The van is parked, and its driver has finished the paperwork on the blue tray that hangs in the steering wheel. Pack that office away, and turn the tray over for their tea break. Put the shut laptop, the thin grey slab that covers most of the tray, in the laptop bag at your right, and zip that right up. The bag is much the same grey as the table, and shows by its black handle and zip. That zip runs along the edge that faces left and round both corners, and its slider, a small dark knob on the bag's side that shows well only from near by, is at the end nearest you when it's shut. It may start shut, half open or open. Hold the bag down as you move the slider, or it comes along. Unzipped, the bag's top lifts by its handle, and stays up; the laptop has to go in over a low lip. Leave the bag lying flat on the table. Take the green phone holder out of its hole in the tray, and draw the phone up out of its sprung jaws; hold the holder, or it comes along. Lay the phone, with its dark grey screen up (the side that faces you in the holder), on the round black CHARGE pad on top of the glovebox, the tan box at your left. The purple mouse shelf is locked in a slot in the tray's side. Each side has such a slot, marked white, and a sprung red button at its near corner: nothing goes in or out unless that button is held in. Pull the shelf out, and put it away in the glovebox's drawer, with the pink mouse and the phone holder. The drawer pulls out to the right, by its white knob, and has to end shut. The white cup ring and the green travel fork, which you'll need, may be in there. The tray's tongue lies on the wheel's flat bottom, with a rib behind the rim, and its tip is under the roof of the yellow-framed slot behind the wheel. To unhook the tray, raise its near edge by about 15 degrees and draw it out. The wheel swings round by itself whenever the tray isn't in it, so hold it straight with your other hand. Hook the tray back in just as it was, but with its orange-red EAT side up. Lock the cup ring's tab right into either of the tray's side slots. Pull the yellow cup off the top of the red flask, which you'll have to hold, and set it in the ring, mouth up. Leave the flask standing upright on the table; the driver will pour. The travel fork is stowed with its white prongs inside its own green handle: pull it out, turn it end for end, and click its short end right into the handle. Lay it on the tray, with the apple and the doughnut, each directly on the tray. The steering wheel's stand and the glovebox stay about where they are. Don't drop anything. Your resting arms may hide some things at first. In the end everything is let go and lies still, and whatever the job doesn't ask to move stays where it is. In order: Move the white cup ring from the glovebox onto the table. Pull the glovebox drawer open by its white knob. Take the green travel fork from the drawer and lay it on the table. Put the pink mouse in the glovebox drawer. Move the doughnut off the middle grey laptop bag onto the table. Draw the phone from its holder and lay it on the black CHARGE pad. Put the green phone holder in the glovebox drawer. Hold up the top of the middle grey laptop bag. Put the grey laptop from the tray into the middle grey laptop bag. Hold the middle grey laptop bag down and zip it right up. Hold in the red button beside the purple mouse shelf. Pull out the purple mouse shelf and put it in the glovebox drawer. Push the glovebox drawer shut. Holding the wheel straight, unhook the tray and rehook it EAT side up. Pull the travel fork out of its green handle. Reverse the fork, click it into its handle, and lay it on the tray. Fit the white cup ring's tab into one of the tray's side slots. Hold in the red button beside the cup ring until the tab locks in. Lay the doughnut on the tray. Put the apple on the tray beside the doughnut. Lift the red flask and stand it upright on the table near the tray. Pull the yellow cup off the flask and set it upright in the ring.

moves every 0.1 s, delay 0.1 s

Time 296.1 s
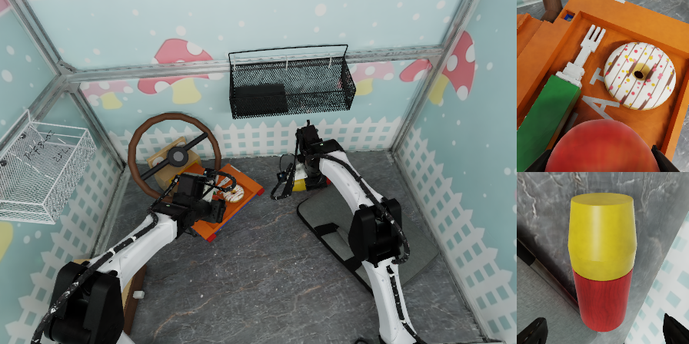C550 R538689403505590544476458588083 L458683370519577561596500471068

hold
hold
hold
hold
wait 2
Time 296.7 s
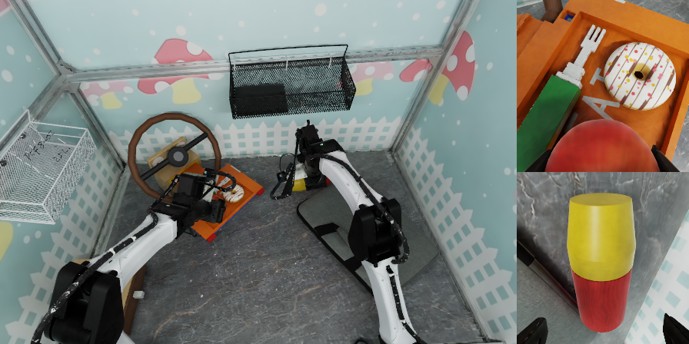C550 R538689403505590544476458588083 L458683370519577561596500471068

hold
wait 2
R499508506501500501500 L500498499500500500518
R498517513502500501500 L500499499500500501518
R499526518 L499499497499500501517
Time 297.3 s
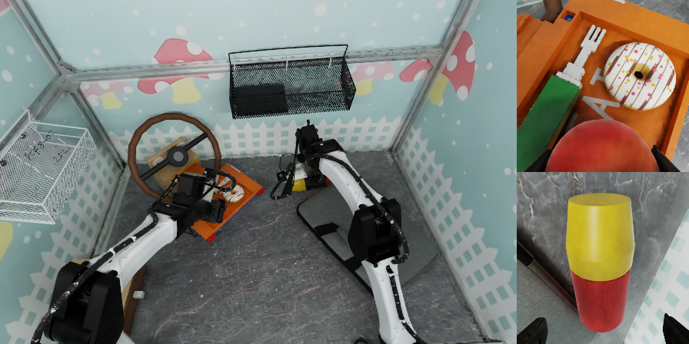C550 R538690404505589545476458588083 L458683370519577561596500471076

R500532521 L498500493497500501500
R501529520 L497493483495500501500
R500522519 L495486473493501501500
R499517517503500502500 L496474460490502498500
